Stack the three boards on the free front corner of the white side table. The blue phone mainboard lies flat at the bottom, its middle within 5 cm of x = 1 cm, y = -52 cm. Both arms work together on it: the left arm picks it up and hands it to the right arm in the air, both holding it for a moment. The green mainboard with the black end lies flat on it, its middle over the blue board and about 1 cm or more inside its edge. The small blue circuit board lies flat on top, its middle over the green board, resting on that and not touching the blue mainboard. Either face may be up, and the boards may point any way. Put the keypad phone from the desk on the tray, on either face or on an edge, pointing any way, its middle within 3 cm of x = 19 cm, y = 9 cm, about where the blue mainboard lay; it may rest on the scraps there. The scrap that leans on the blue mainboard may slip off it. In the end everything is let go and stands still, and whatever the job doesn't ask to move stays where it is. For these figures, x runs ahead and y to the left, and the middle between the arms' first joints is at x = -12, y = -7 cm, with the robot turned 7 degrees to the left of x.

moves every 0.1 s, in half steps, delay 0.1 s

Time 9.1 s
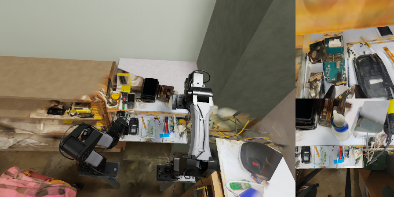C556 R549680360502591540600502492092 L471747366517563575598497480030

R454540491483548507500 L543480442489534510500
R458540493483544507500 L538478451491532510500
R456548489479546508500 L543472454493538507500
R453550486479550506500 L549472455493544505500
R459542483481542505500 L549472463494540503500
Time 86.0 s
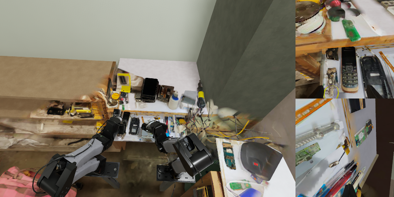C556 R527746365508561579521422558000 L463732363513561578599497485065

R481488566521472482500 L452490433458506515505
R481488570522476484500 L467516439460508515500
R478482577523478490500 L483528448467508512500
R475474581524482496500 L493534459473506509500
R475472581524484500500 L495526470481504505500
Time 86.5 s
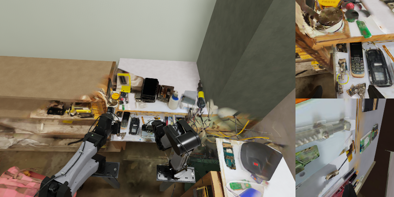C556 R528751372508559580504419559000 L456726357511569571599499485070

R478476575521488503500 L496516478487502504500
R481480568519490503500 L497512482488502504500
R481476554517492505500 L497510484488502504500
R482478550515492506500 L498510486490502504500
R484480547515492506500 L498508486490502504500
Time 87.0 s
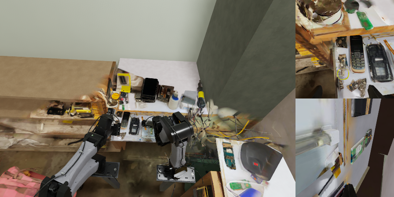C556 R528752381507554584501416554000 L456728356511572569599500484070

R486484549513492506500 L498508486490500504500
R484482539511492504500 L498508486490500502500
R486482535511494504500 L498508488490500502500
R486486535509494505500 L498508488490500502500
R490492536509496505500 L498508488490500502500
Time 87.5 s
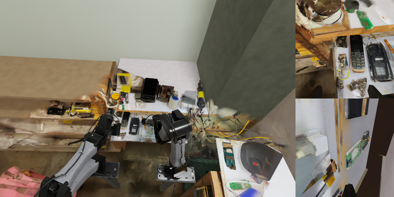C556 R527753385507553585501415553000 L456728356511572569599500484070

R492494536507498505500 L498508488490500502500
R491492532509496505500 L498508488490500502500
R490486528509496505500 L498508488490500502500
R490484524509496505500 L498508488490500502500
R490482524509496505500 L498506490492500501500
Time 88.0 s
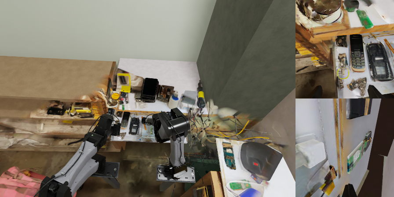C556 R528754386508553584501415553000 L456728355511573568599500484070

R490482524509496505500 L499502492
R490482524509496505500 L499502494
R489482522509496505500 L499502496
R489484522509496505500
R491486518507494505500
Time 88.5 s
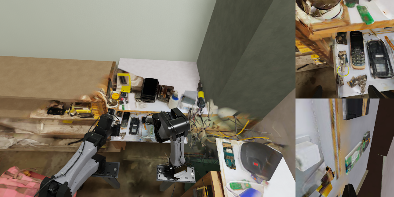C556 R528754387508552585501415552000 L456728354511574566599500484070

R492490513505494503500
R492490513505494503500
R490490514505496503500
R490490514505496503500
R490490514505496503500
R490490512505496503500
R492490512505496503500
R492490512505496503500
R490490512505496503500
R492490512505496503500
R492490512505496503500
R490490512505496503500
R492490512505496503500
R492490512505496503500
R492490512505496503500
R492490512505496503500
R492490512505496503500
R492490512505496503500
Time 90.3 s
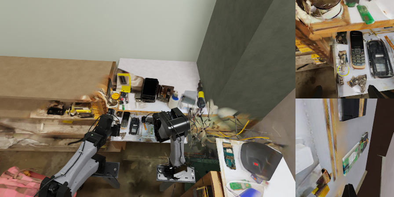C556 R527753388507552585502414552000 L456728354510574566599500484070

R493492509
R495496505
R496498503
hold
hold
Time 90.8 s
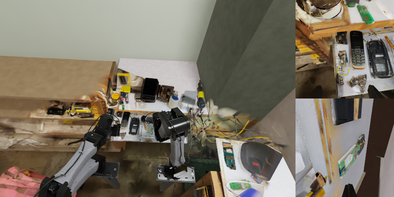C556 R527752389506550586502414550000 L456728354510574566599500484070

R494496513506496499500
R490492524510492500500
R490496528510492500500
R494498527510492500500
R496502523506494499500
R497508519
